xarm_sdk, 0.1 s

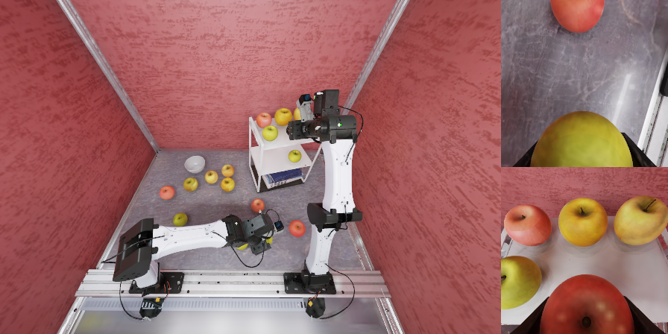R 474 -248 405, 77 19 -61, 24 -97 0, 67. L 146 -126 88, 16 -46 -87, -95 -32 0, 63. Camera -52 -62 799, 64 -1 -77, 0 -100 1
right.set_servo_cartesian([473.8, -247.6, 405.1, -179.8, -52.2, 13.4])
right.set_gripper_position(623)
left.set_servo_cartesian([145.8, -125.8, 88.4, -179.9, -29.1, -71.7])
left.set_gripper_position(585)

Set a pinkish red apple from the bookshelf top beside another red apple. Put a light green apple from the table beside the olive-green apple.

right.set_servo_cartesian([448.9, -249.8, 430.0, -180.2, -54.6, 14.2])
right.set_gripper_position(243)
left.set_servo_cartesian([144.7, -117.6, 115.1, -179.9, -29.1, -71.2])
left.set_gripper_position(210)
